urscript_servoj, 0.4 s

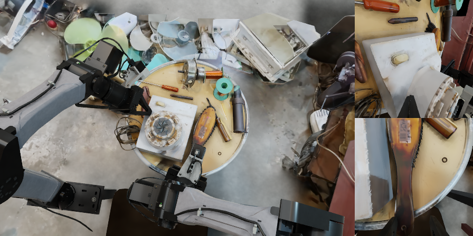R joints 83 98 60 -58 28 101, 104 -49 50, 44 -16 -88, -28 -96 4, 45. L joints -19 95 60 -44 44 -16, 258 89 96, -11 -70 -71, -10 -70 70, 0. Camera 53 -21 822, 26 3 -97, 12 -99 0
servoj([1.4538, 1.7185, 1.0519, -1.0133, 0.4878, 1.7543]) # right
rq_move(130) # right
servoj([-0.3394, 1.6573, 1.0455, -0.7663, 0.7759, -0.2716]) # left
rq_move(255) # left

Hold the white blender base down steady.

servoj([1.4214, 1.7638, 1.0106, -0.8758, 0.4903, 1.7064]) # right
rq_move(126) # right
servoj([-0.3480, 1.6667, 0.9982, -0.6893, 0.7669, -0.3053]) # left
